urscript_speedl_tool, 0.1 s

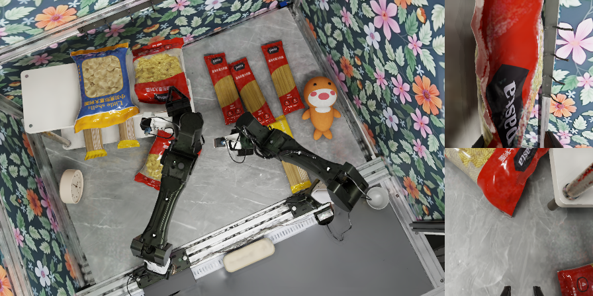R 20 1376 285, -62 78 11, -9 -20 98, 17. L -142 1125 373, -30 31 90, -6 -95 31, 45. Camera 1524, 0 98 19, 100 0 0

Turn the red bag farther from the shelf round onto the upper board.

speedl(in_tool([0.000, 0.000, 0.000, 0.00, 0.00, 0.00]), a=5) # right
rq_move(212) # right
speedl(in_tool([0.000, 0.004, 0.001, -0.02, 0.00, -0.02]), a=5) # left
rq_move(100) # left
